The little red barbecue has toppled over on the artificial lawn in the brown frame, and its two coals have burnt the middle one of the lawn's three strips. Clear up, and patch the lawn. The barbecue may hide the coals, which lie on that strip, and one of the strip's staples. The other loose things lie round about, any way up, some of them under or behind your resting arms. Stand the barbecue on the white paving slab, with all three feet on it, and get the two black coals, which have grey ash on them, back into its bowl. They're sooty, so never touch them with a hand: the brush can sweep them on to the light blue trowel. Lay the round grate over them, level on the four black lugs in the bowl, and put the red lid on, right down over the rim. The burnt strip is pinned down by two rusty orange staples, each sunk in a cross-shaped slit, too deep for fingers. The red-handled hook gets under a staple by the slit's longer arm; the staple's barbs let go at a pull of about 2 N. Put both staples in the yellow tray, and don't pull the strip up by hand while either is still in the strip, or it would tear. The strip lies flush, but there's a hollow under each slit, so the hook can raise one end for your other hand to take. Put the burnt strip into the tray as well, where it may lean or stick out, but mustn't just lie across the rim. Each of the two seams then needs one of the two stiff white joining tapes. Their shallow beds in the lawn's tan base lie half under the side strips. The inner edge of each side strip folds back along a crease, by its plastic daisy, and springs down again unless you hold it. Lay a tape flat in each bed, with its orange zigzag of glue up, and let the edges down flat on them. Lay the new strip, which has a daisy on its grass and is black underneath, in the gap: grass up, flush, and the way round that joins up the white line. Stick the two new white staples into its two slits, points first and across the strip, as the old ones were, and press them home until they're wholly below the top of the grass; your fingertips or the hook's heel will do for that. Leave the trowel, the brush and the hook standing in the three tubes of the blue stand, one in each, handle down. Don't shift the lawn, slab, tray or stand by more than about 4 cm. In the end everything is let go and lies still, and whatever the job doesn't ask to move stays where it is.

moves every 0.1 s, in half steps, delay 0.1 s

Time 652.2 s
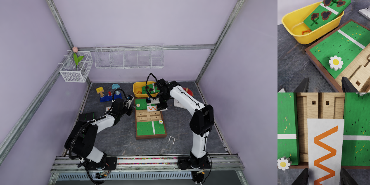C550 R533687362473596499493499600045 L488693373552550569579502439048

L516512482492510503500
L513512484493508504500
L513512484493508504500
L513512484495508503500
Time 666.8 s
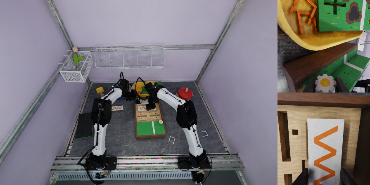C550 R516706375472596502492495600045 L498701397568570521572430500030

R502504496
hold
hold
hold
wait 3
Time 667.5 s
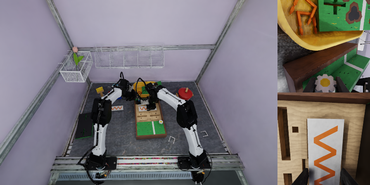C550 R517707374472596501492496600045 L498701397568570521572430500030

hold
hold
R499506498
R501512497497500499490
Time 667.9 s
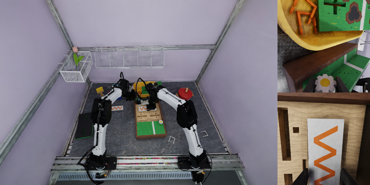C550 R516707374472596501492497600045 L498701397568570521572430500030

R501514497
R500514500497500499490
R500520500496500498490
R500518500
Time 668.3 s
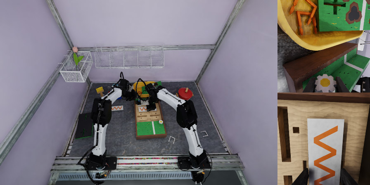C550 R517708374472596500492498600045 L498701397568570521572430500030

R500516500
R500512500498500497490
R500508500
R500508500
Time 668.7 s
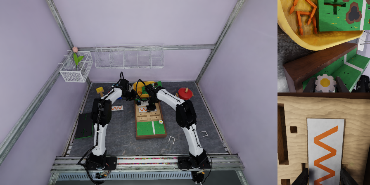C550 R517711373473596499492499600045 L498701397568570521572430500030

R500508500
R500508500
R500506500
R500508500
R500508500
R500508500
R500508500
R500508500
R500508500
R500508500
R500506500
R498506501
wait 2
R498498504
R498498504
R498498504
R499498506
R499498506
R501498504
R498498504
R498498504
R498498504
R501498504
R501498504
R501498504
R501498504
R501498504
R501498504502502499514
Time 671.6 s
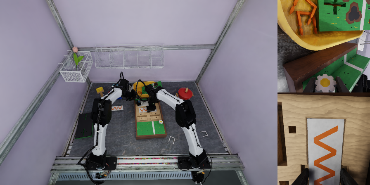C550 R517712373473596498492500600045 L498701397568570521572430500030

R499498503502502499506
R499498503
hold
hold
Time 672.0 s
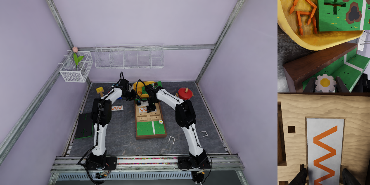C550 R517712374473596498492500600050 L498701397568570521572430500030

hold
hold
hold
hold
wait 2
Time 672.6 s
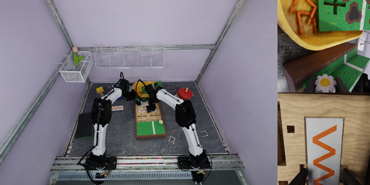C550 R517712374473596498493500600050 L498701397568570521572430500030

R498486501502498503500
R498472501506498505500
R498454504510498508500
R496434505514498510500
R496414505518498512500
R496398505520498515500
R508398490520498515500
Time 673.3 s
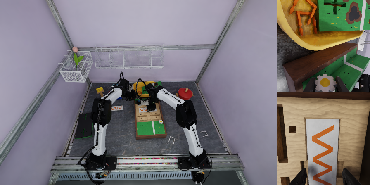C550 R517708374472596501493497600050 L498701397568570521572430500030

R520406472519498514500
R536422449515500512500
R543432439514502510500
R537446451512504511500
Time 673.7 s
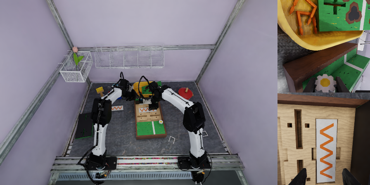C550 R520697369468594508493489599050 L498701397568570521572430500030

R530452463510518510500
R525458469508532512500
R524466467505546511500 L500498507506502501500
R523468470503554512500 L501494512510504500500
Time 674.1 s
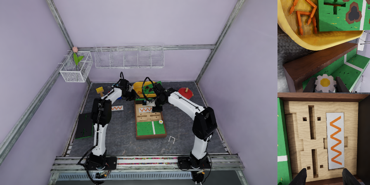C550 R525692362466593513502487599050 L498701397568570521572430500030

R517468472505558514500 L502488518521508503500
R514472474505558514500 L503484522531510503500
R516478474502560513500 L504480517542514505500
R516478474502562513500 L502476513549516508500
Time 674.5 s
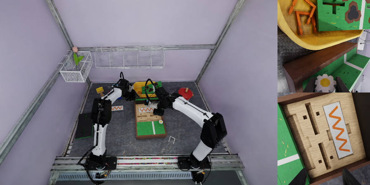C550 R529690357469593522528488595050 L498701397569569521571430497030

R518480476502562513500 L501476512553516510500
R520482472503562512500 L499476513551516511500
R521484474505562514500 L498476511552514513500
R521486474505562514500 L498478511553514515500
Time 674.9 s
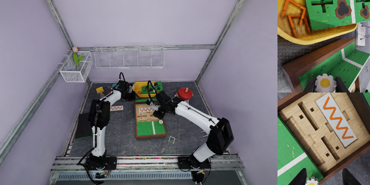C550 R531689352474592529554490583050 L498699394569567527572433481030

R522488475505564514500 L498478508553512515500
R523490477505564514500 L498478508553512517500
R525492476502564513500 L497480509553510517500
R526494475502564513500 L497480509553510517500
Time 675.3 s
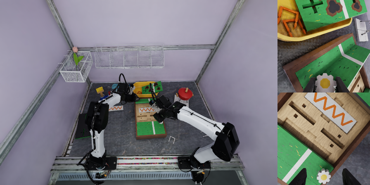C550 R533689346480592534576492565050 L498698391568565533573441465030

R525496473503564512500 L497480509553508517500
R529502468502562511500 L495480511551508518500
R530504470501558509500 L495480511552506520500
R533504473501556509500 L495480511552504520500
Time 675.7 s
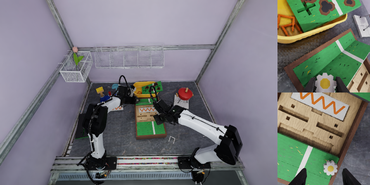C550 R535690342486591539591496541050 L498698388566563540574452453030

R530504477503550508500 L496480512553504522500
R529504478503544508500 L495478513553502522500
R526502482503536505500 L494478516555500521500
R524500486503532505500 L494478516555500521500
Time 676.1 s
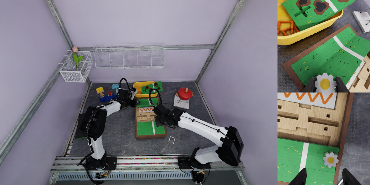C550 R537691339493592540598499520050 L498698384564561547575466443030

R521498488504524502500 L495480513552498520500
R519498489504518502500 L493484512550498520500
R517498493506510501500 L495488506544498519500
R515498494504506499500 L495490506537496516500
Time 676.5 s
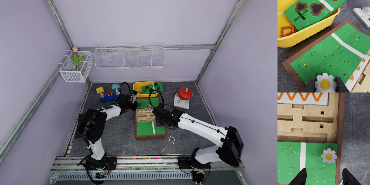C550 R538692337496592540600500509050 L499699381561558555575481437030

R514496495504504499500 L496492508531496513500
R512494497 L495494506524496510500
R512494497 L496496505518496509500
R512494497 L497498502514498507500
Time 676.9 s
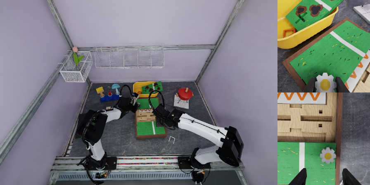C550 R539692337497592540600501508050 L499700380559555559575490435030

R512494497 L496500501512498507500
R511494498 L497502499509498506500
R509496499 L497506495509498506500
R504500499 L498506497506498505500
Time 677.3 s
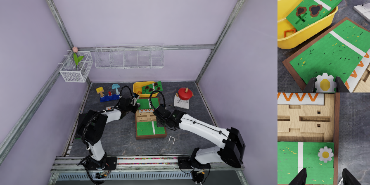C550 R540691337497591541600500507050 L499700379558555560575493434030

L498504497506498505500
L499504498505498504500
L499504498505498504500
L499504498505498504500
L499504498505498504500
L499504498505498504500
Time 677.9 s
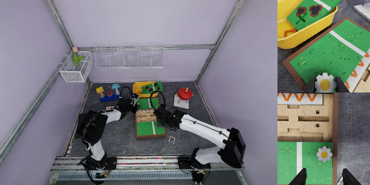C550 R540692337497591542600500507050 L499701379558554561575494434030

hold
hold
hold
hold
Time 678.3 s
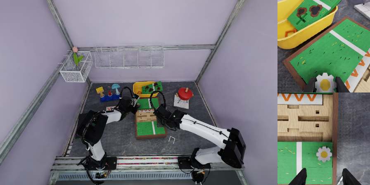C550 R540692337497591542600500507050 L499701379557554562575496434030

hold
hold
L498500501500500500519
L498500501500500500519
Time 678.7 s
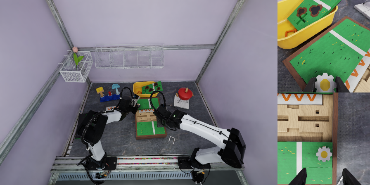C550 R540692337497591542600500507050 L498701379557554562575496434033

L499496503500500500514
L502488511
L502484513506498498500
L503480515508498497500
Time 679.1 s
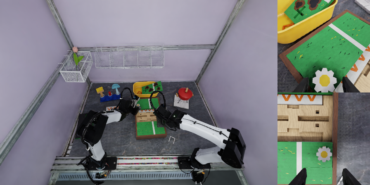C550 R540692337497591542600500507050 L498704377556557560575495434050

L503480515508498497500
L501480516508498497500
L500480517508498497500
L500480517508498497500
L500482514506498498500
L501486512504500499500
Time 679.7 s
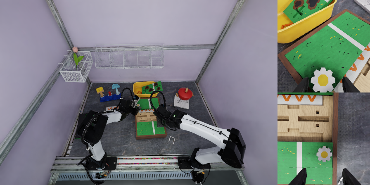C550 R540692337497591542600500507050 L498704376556558559575495434050

L494486502502502499500
L489484491500502500500
L481486465498512504500
L473492443494520509500
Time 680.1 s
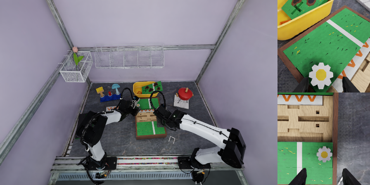C550 R540692337497591542600500507050 L497704374556560557574494434050

L480494456496518508500
L468498459492524513500
L459504458490532517500
R499508506 L440500461487538523500
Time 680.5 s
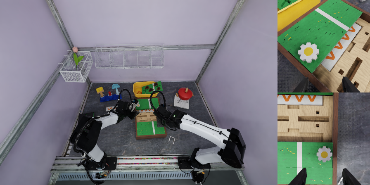C550 R540692337497591542600500507050 L494704365558566548568495427050

R498516508 L432490474490542524500
R500528514 L426478497494542526500
R498538518 L421474508494542526500
R497532517 L446484505495534518500
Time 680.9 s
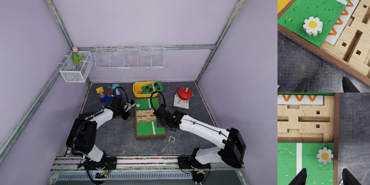C550 R540693337496590542600501507050 L482702362555576535556498417050

R497530517 L443500502489534520507
R494528516 L435514501484536523507
R496530515 L418510515485536527506
R496534512 L408504524486536529500
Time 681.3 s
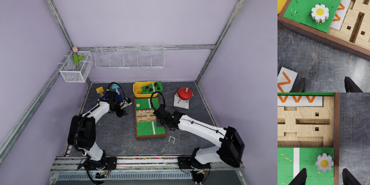C550 R540696339497590543600501507050 L472700364550583525543501410057

R496534512 L409510523486538529500
R496532512 L408516521485538532500
R496528512 L409524523484534530500
R495526511 L412524523486530529500
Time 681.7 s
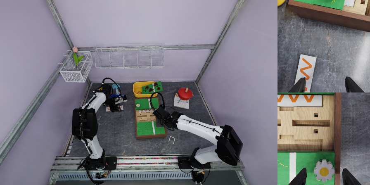C550 R540700341497590544600500506050 L460699371542590516528504404059

R495520506 L437522514487520521500
R495518503 L443524512488516518500
R497516499 L449524513488514515500
R497516499 L453522520489512512500
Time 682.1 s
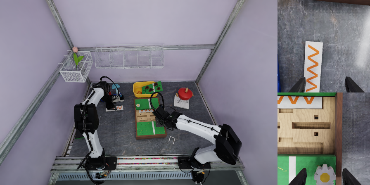C550 R540701342497590544600500507050 L451700374533594509517504401059

R499516498494498499500 L453524520491508511500
R499516498494498499500 L459524514491506508500
R499516498494498499500 L463522513491506508500
R499516498494498499500 L469522511492504506500
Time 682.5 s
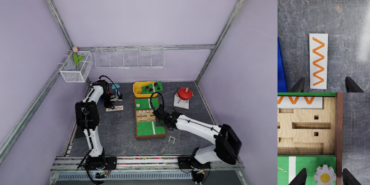C550 R540701342497590544600500507050 L446701378528596506512503401059

R499514498 L472520512493502504500
R499514498 L473522511492500503500
R500512500 L471522515492500503500
R500510500 L475520512494498502500
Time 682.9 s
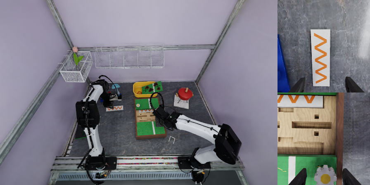C550 R540701342496590544600500507050 L444702379526596505510503401059

R500512500 L478520510494498502500
R499510498 L480520509494498502500
R499512498 L481518508494498502500
R499510498 L481518508493498500500
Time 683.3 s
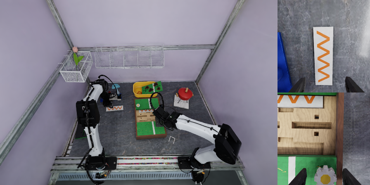C550 R540701342496590544600500507050 L443702381526597506509503400059

R499510498 L483518504493496500500
R499510498 L483518504493496500500
R499510498 L483518504494496499500
R499510498 L485518503493498500500
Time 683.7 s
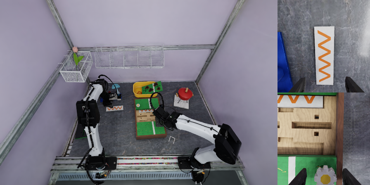C550 R540702342496590544600500507050 L443702381525597506509503400059

R500508500 L485518503493498500500
R500504500 L485518503494496499500
L483518504494496499500
L483518504494496499500
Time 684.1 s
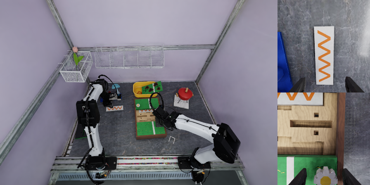C550 R540703342497591542600500507050 L443702381525597505509503400059

L483518504494498499500
L485518503494498499500
L485518503494498499500
L485518503494496499500
R501500502500500500495 L489530505494496499500
R503500501500500500495 L491544504493496500500
R503500501500500500495 L496562505493498500500
R502500499500500500495 L501572504493498500500
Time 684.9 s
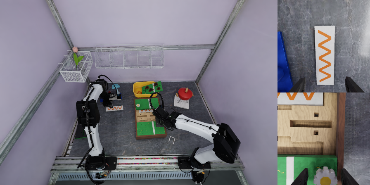C550 R540703342497591542600500508045 L443703381525597506509504400059

R502500499500500500495 L499568506493498500500
R500500500500500500495 L500562507
R502500499500500500495 L502554511
R502500499500500500495 L501548509
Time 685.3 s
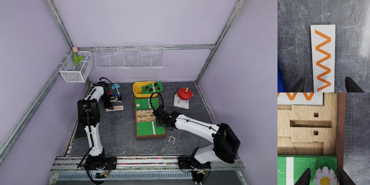C550 R540703342497591542600500508038 L443710381525597505509502400059

R502500499500500500495 L500548507494496499500
R502500499500500500495 L498546504494496499500
R502500499500500500495 L499548503494496499500
R500500500500500500495 L501546502494496499500
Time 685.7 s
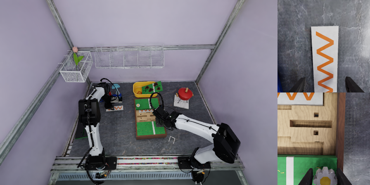C550 R540703342497591542600500508031 L444713382525597505509503400059

R500500500500500500495 L501544502494496499500
R500500500500500500495 L499542503493496500500
R500500500500500500495 L499538503493496500500
R500500500500500500508 L497534502493496500500
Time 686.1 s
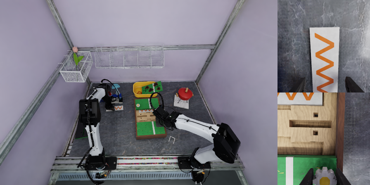C550 R540703342497591542600500508030 L445715382525597506509504400059

L496530501493496500500
L496530501493496500500
L494530499493496500500
L494528499493498500500
L496530498493498500500
L496530498493498500500
L496530498493498500500
L496528498493498500500
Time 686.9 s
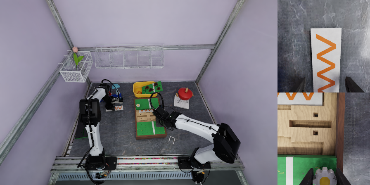C550 R540703342497591542600500508030 L445716382525597506509504401059

L496528498493498500500
L496524498493498500500
L494518499494498499500
L496516501
